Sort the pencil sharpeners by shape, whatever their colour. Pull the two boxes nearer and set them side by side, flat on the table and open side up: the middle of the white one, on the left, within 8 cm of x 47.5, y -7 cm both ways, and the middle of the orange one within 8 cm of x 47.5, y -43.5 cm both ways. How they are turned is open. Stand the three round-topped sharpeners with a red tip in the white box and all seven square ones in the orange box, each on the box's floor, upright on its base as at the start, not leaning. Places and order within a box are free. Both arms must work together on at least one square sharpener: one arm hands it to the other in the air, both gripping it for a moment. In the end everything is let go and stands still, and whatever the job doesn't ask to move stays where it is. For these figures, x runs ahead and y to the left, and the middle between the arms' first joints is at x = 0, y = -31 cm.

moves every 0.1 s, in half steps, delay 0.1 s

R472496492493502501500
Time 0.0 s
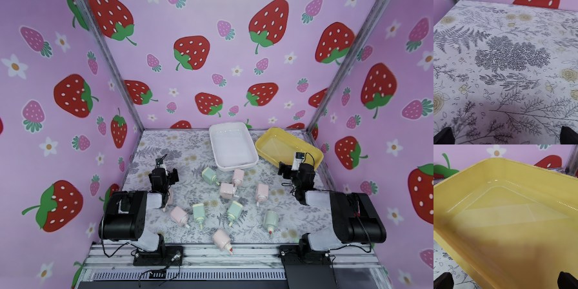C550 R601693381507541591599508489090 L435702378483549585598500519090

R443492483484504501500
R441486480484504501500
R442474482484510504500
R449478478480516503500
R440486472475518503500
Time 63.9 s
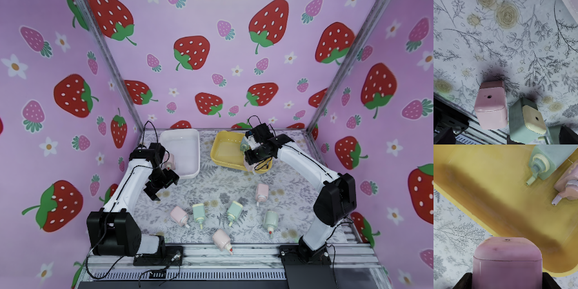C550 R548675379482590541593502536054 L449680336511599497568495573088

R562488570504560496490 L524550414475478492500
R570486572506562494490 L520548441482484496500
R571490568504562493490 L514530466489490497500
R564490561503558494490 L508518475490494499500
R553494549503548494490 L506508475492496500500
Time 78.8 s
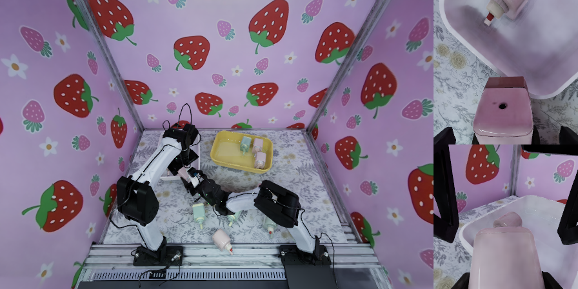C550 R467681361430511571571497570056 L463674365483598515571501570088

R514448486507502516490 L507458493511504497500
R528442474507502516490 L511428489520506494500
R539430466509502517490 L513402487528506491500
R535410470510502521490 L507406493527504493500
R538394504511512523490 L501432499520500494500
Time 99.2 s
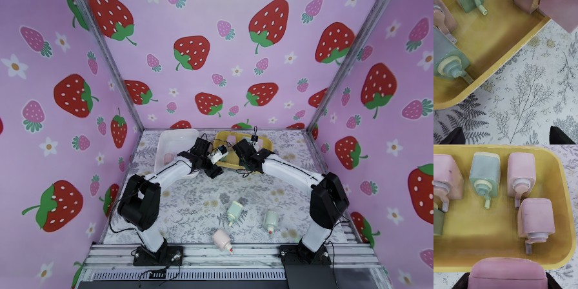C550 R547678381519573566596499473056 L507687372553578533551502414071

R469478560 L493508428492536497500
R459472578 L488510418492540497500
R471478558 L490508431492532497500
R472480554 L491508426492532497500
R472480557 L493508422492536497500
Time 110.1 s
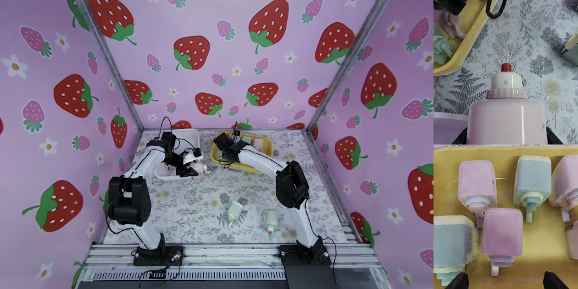C550 R529687393519575564596500471064 L480679368568573509516498401055

R504500408489512500500 L473486581501470499490
R505502392486512500500 L465486598503466497490
R504502414489510500500 L471488578504472499490
R507504411487510499500 L469486579504470499490
R512506408487512499500 L471484584504470499490
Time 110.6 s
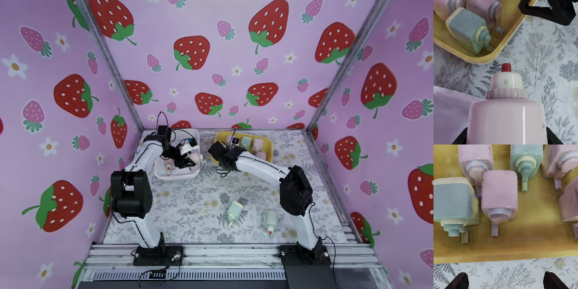C550 R525685380520577561595501467064 L475679380565573519532496405055

R512506394484514499500 L464482602504464499490
R511506412487510499500 L468486584506472500490
R512504411487510499500 L468486584506470500490
R517506407486512497500 L465484586506468500490
R515506391484514496500 L461480605507464499490
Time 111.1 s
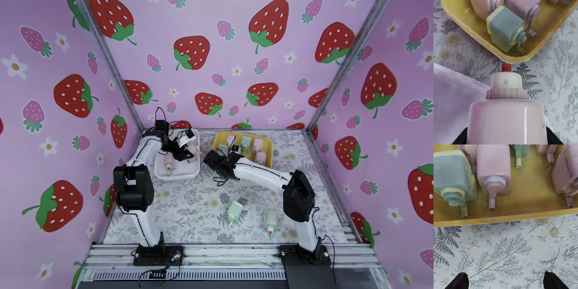C550 R524684367521579557592503462064 L471678393561574529547495412055

R512506411486510497500 L466482585508470500490
R515506408486512497525 L464482585508470500490
R521506405484514496525 L464482585506468500490
R519506390483514497514 L458480605508464500490
R521506408484510496500 L464484582507472501490
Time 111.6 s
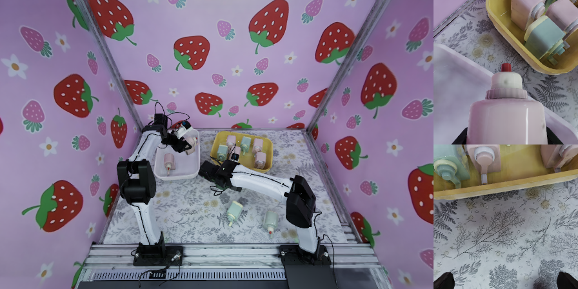C550 R521683354522581555591504458089 L466677405555574538560496420055

R521506402482510496500 L465490572507474501490
R524506402482514496500 L466492568507474501490
R522508390479514496500 L465492575508472500490
R522506407482512496500 L469492562508478500490
R524504405482512496500 L473498550510484501490
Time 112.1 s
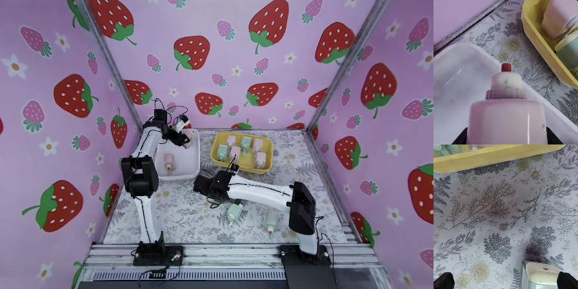C550 R517683337521584551589505455089 L461679416549575545572495430055

R527500408482514496500 L480500540511488500490
R526500402483514494500 L485502535513490501490
R525500412483512494500 L486504534513492501490
R528508426484512493500 L486506528510494501490
R532516442486512494500 L487502524510494501490
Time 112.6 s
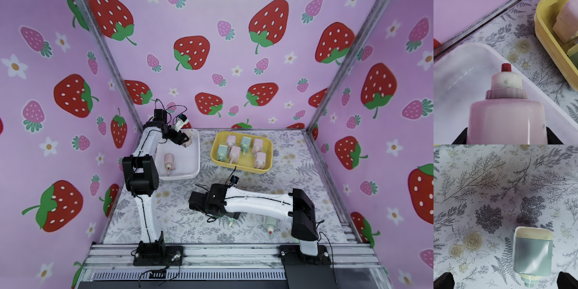C550 R516683326521586547587505451089 L460680418547575547574496433055

R537520449486512494500 L487500524510496501490
R538524450486508492500 L487500524507496501490
R534522457486508492500 L489498523507496501490
R530520467487506493500 L489498523507496501490
R530522476489504492500 L489494523510496501490
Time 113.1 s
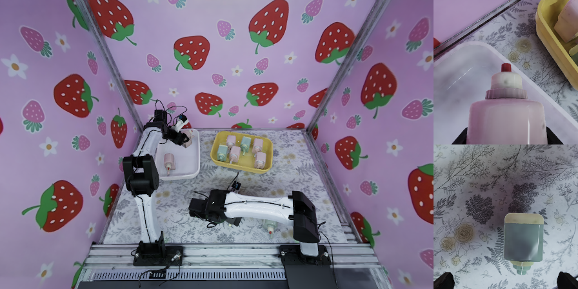C550 R517685321522587544585505447089 L460681419547575547574496433055

R534526480490502490500 L489492523510496501490
R534526483490502490500 L489492523510496501490
R532522484490502490500 L489492523510496501490
R530514484490502493500 L489492523510496501490
R531510483490502493500 L489492523510496501490
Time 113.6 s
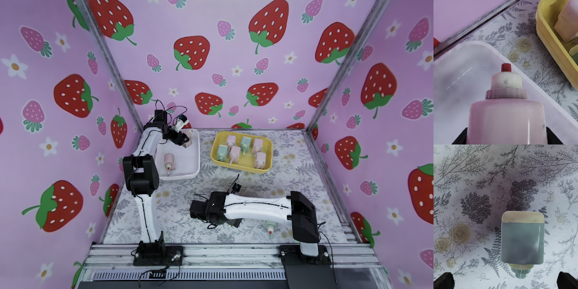C550 R517689320522587543584505447089 L460681419547575547574496433055

R532508481490502490500 L489492520508496500490
R531506480490502490500 L490494516506496500490
R531506480490500490500 L493498510
R531506480490502490500 L497500508
R532506481490502490500 L499500507
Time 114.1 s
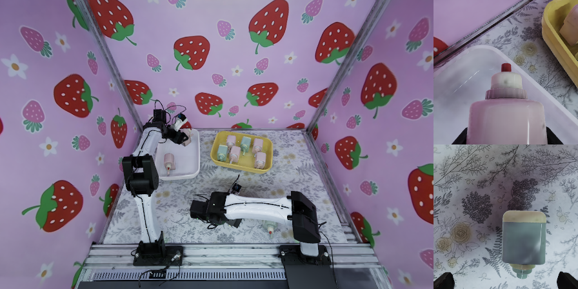C550 R517689320522587544584506447089 L459680421546573550575498434055

R532508481489502489500 L499500507
R532508481489502489500 L500496506
R531508480489500489500 L500494506
R531506480489500489500 L500494506
R531506480490502490500 L500494506
R531506480490502490500 L500494506
R531508480490502490500 L500494506
R532506481489502489500 L499494504
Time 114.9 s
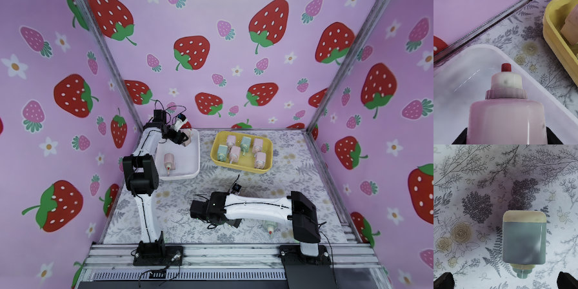C550 R517689320522587544584506447089 L459681421546573550575498434055

R532506481489502489500 L500494503
R532506481489500489500 L500496503
R531506480489500489500 L500496503
R531508480489502489500 L500496503
R531508480490502490500 L499496501
R532506481490502490500 L500496500
R532506481489500489500 L500496500
R532506481489500489500 L500496500
R532506481489502489500
R532506481489502489500
R548532486489502489500 L500524500
R562558491489502489500 L500554500
R559556491489502489500 L500556497
R549558496490502493500 L501574493
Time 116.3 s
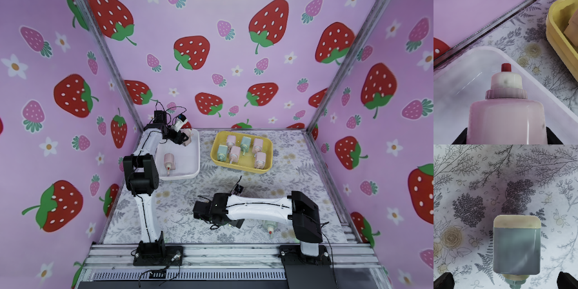C550 R522695321525587542584503446089 L459685422546573551575498434055

R540558500492500497500 L501576499
R542556497491500494500 L500570500
R538550498491500494500 L500576500
R530544498493498496500 L500576500
R528532494491498494460 L500566500
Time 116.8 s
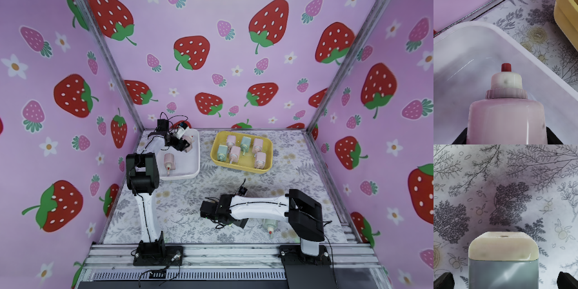C550 R525703324523588542583504445089 L459698422546573551575498434055

R528522491491498492460 L500558497
R527512487491498492474 L500542497
R530512484490498490490 L500530497
R528482486490500490490 L500522494500500500522
R530452487490500490490 L500522492497500500522
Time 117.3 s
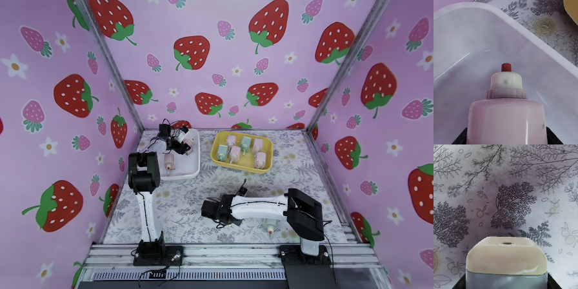C550 R525705324522588543584505445055 L459703423546572552575499434057

R530446487490500490490 L500524486494500500515
R534414508491496492490 L496494476492500500500
R544392527490494487490 L493462468489500500500
R554390559490490484490 L488422446487500501500
R563400582490486484490 L483380429490500501500
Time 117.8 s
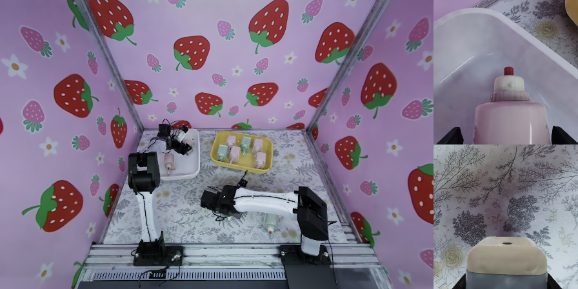C550 R524688332519588543583509445055 L458702422546572552576499435075

R568436579490482482490 L486376412493502504500
R562464570490478479490 L490400402493502504500
R550478563490476482490 L494444390487504507500
R533484541491480486490 L498496400480504506500
R526486545491480489490 L497514398477504506500
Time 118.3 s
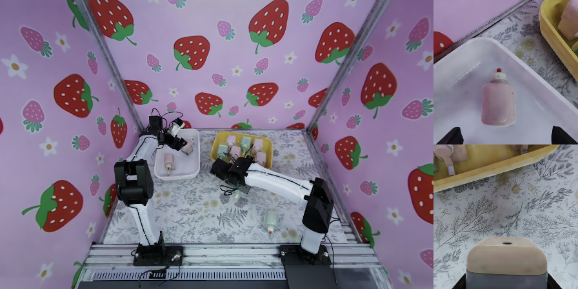C550 R532679349520588543586505449055 L456679412545570555576503435075

R524494555493482490490 L493510397479502507500
R526498571491482492490 L491496384480502509500
R520508554491484492490 L491488404486502509500
R517512551489482492490 L493488411487502507500
R517512554487482493490 L494500412487502507500
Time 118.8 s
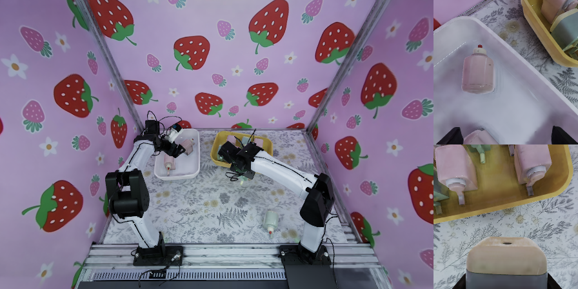C550 R539675364520587545589503455055 L456674397543574552576501435075

R516508566489480494490 L494508404482502507500
R516512549490484496490 L495510419484502507500
R516514549490484496490 L496506434486502506500
R513512552489482497490 L494514438486502506500
R512508568490480499490 L496518436483502506500
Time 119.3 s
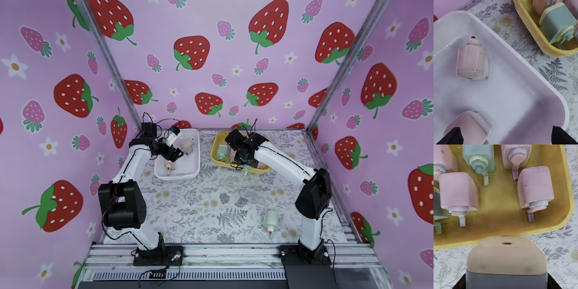C550 R542673376519587546592501460055 L455672389542575551576501435075

R510512549489484500490 L496518442486502506500
R514514551490484499490 L497516452487502504500
R510514555489482500490 L497518460487502504500
R509512562489482500490 L497522463487502504500
R504516544487482499490 L496522465487502504500
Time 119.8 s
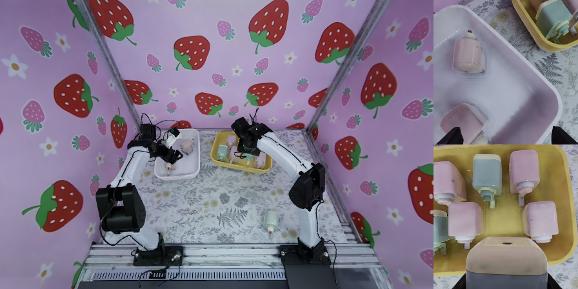C550 R546670390516586548594501466055 L455671386541576549576501435075

R510524532486484497490 L497520466489502503500
R507528521486486497490 L497520466489502503500
R503528523486486500490 L497520466489502503500
R500528520487488501490 L498520467489502503500
R501528516487490501490 L500520466489504503500
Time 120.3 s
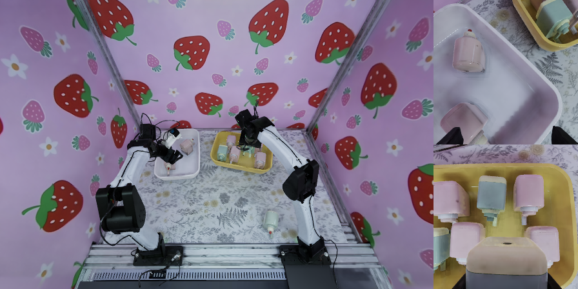C550 R549670401514586548596500472055 L455672385541577549576500435075

R499526507489492500490 L498516470490502504500
R494532500490492501490 L498512476492502503500
R493536496489492503490 L498512476493502501500
R493542496489494503490 L500512477494502503500
R493542499492494503490 L500510477494502503500
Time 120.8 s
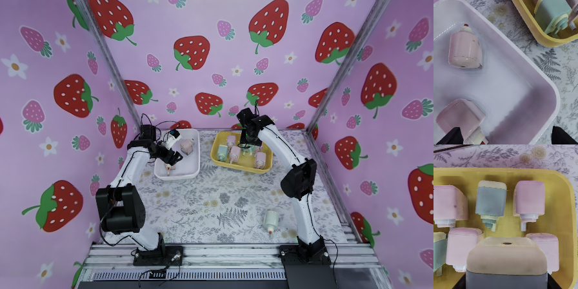C550 R550671403514587547596499473055 L454673384541578547576500435075

R494542500492494503490 L499510479494502503500
R493536499492494503490 L500508480494502503500
R492522497494496506490 L500508480494502503500
R492520497494496506490 L500508480494502503500
R490520496493496504490 L500508480494502503500
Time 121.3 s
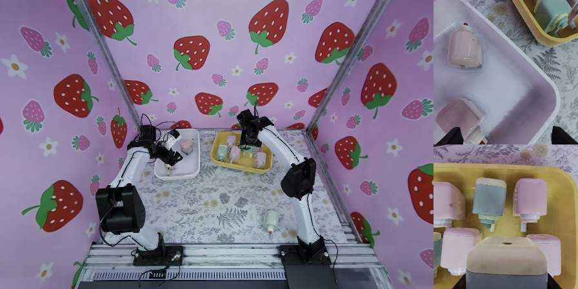C550 R550674403514587547597498474055 L454673384541578547576500435075

R491520494493496504490 L500508480494502503500
R491520494493496504490 L500508483
R491520494493496504490 L500508486
R491520494493496504490 L500506492
R491520494493496504490 L501504496
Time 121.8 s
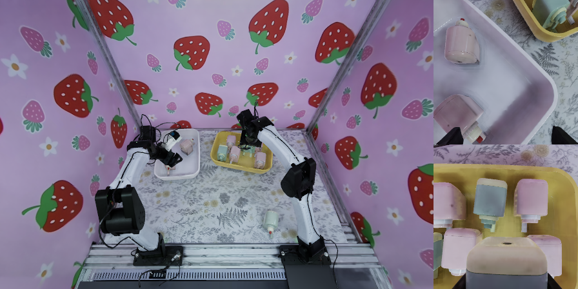C550 R550674403514587547597498475055 L454673382540579546576499434075

R494520494494498503490 L501504496
R496518496 L500502497
R499512496
R499506499
R500504500
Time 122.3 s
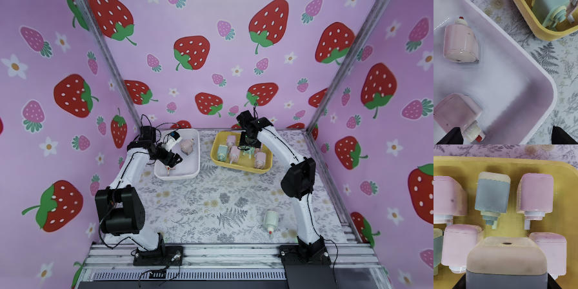C550 R549676403512588545597499476055 L454674381540580545575499434075

R500504500
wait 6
R501532501
R501562504
R503558503
R499546507
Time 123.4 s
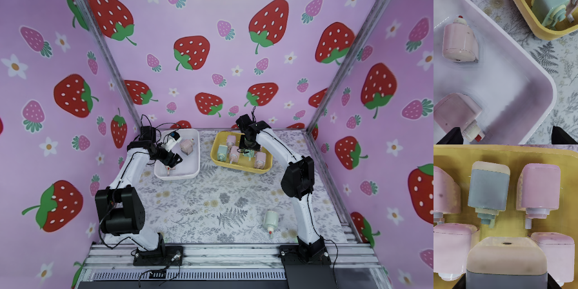C550 R550687401515591540597495476055 L454674381540580545575499434075

R493538516511500506490
R494536511511498506490
R494532509510498504490 L525502483499498501500
R493522513511500506490 L551504466497494503500
R493508516513500507490 L551502466497494503500
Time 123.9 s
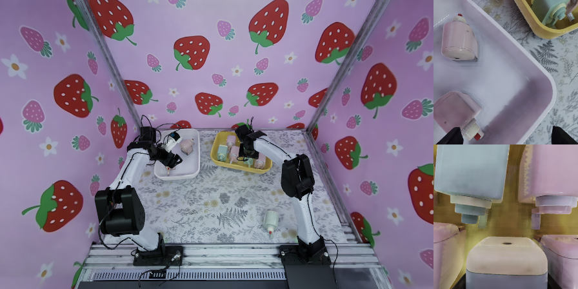C550 R550700401514591540597495476055 L456675378539581544576499435075

R493504513511500506490 L562498469499490501500
R496500510510500504490 L558498473499486501500
R496498507508500503490 L565506466496484501500
R499500501 L554502477499486501500
R500502497 L549500479499482501500
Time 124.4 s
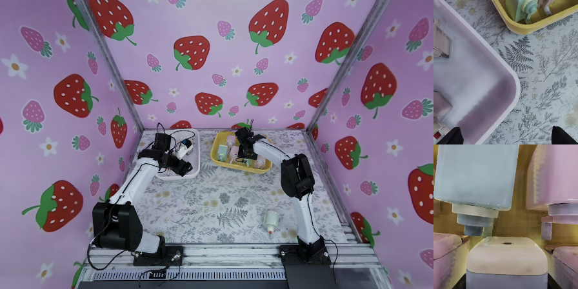C550 R549703403512589544597499475055 L470675368537583542576499435075

R503504494 L552502476499480501500
R503508494 L566502467497482503500
R503508494 L552500476499484501500
R503508492499500499514 L548500480499482501500
R503506492497500500510 L551504474499480501500
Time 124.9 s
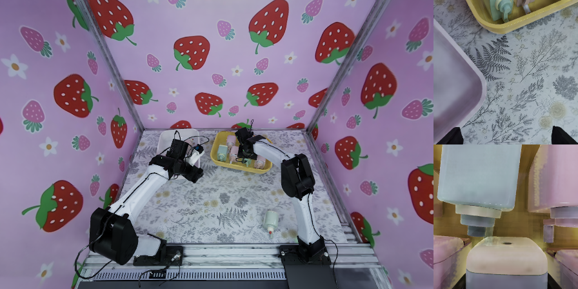C550 R549703404512588545597500475057 L481676361533585541578499438075

R503506492497500500506 L564506464497480503500
R503504492 L552502473499482501500
R503482489 L547502476499480501500
R503462486 L549502473497478503500
R501442484 L562504463497478503500
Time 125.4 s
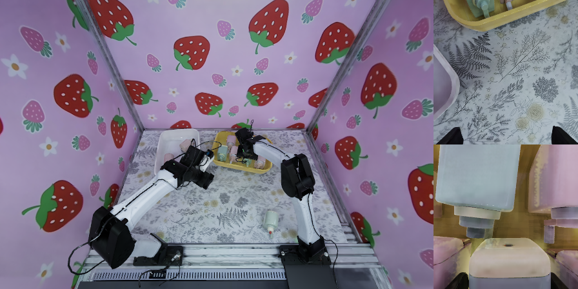C550 R549703404512588545597499475064 L492677354530586541581500441075

R500440486 L551504472496482501500
R507424479 L549502479497478503500
R514414466 L555500479497478503500
R520394460501498499500 L572498470497478503500
R515402467 L559498477499482501500
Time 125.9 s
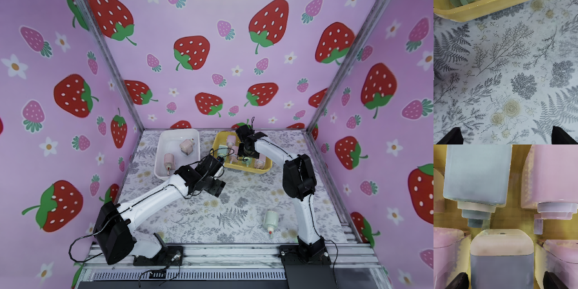C550 R551695401513589543597498475064 L505678343526588539583500445075

R531418457506500500500 L554500480499480501500
R546440445 L555500476499478504500
R563454430503500497500 L569500467499478504500
R551462449 L559500474499482501500
R549464456507498499500 L552502476497480503500
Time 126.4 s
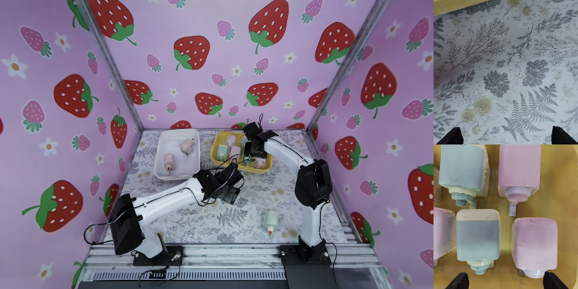C550 R559685392513589544597498475064 L518679334523590537586500448075

R549468456510498499500 L555502473499480504500
R562476440508498497500 L569502467499480504500
R548472455508498500500 L556506469499484504500
R547468459511498500500 L552508470499482504514
R548472457511496500500 L554508469500480506514
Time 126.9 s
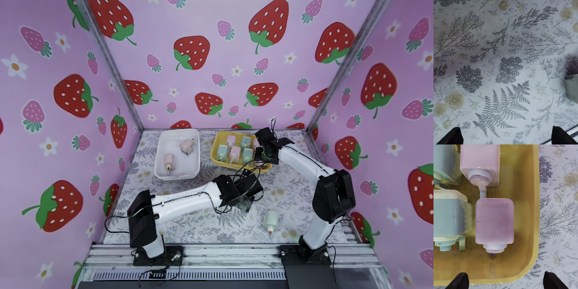C550 R568682383514587547597498474064 L528679328520591536588499453078

R559480440507496499500 L569506462500482506508
R545478455506498500500 L555508467500486506500
R542474457508496500506 L551510469499484507500
R544480453507496501506 L549510467500482508500
R555488436506496500500 L565510460500482508500
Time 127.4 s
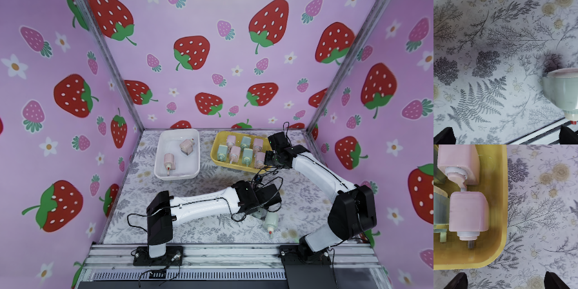C550 R580679374515585551597499474069 L541679320517592534591498459088

R545484452506496500500 L549516464500486508500
R541482453506494500500 L545518463499484510500
R542486452506494500500 L545518466499482510500
R555490439504494499500 L562516457499482510500
R541488450503494500500 L544520462499488510500
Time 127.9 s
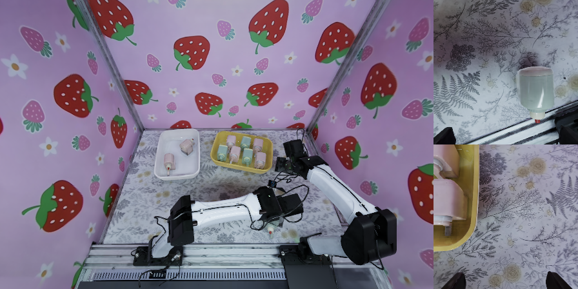C550 R590677365516583553596499473069 L554679313515593532593497463088

R538486450504494499500 L527536470500488511500
R541494445501492499500 L515548484500488514500
R548500435500494500500 L525552489500488511500
R535496448500494500500 L524548490501490510500
R524498456500490500500 L510544493501494510500
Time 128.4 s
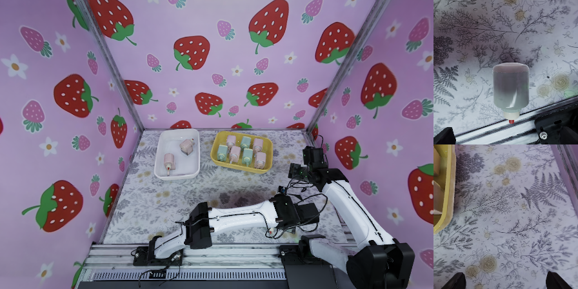C550 R603673355518580558596500471069 L563684308513594531595498468088

R517506460497490500500 L501536496501496507500
R515510459496490501500 L500534500503496506500
R515504462497492500500 L500538500503496506500
R508504469499492501500 L501532501503496506500
R501506476496492501500 L503524503
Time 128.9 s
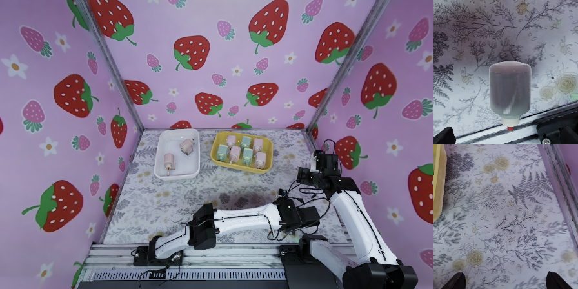C550 R608672350518579559596499473069 L563688308510595531595501468088

R500510477496492501500 L503520503
R500508477497494503500 L501520501
R503506477497494503500 L501520501
R503504477499494501500 L501520501
R501506479497494503500 L501520501
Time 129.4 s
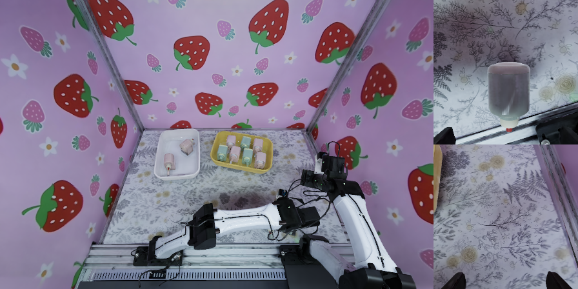C550 R611672347518579559596499473069 L563688308510595531595500468088

R496508482497494503500 L501520501
R493510484497494503500 L500520503
R489510486497494503500 L501520501
R490510487 L500520503
R491508489 L501520501
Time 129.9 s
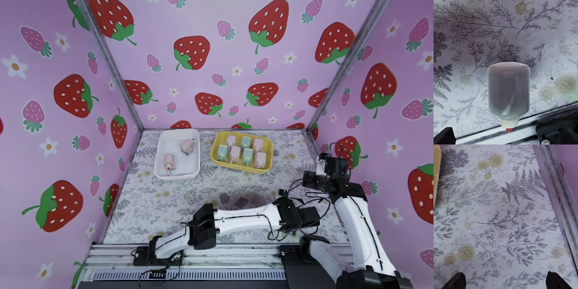C550 R611672346517579559597499474069 L563688308510595531595500468088

R490508490 L501520501
R491508489 L501520501
R491508489 L500520503
R491508489 L501520501
R491508489 L501520501
R491508489 L501520501
R491506492 L500520503
R494504494 L500520503503496503500
R497502497 L500518503
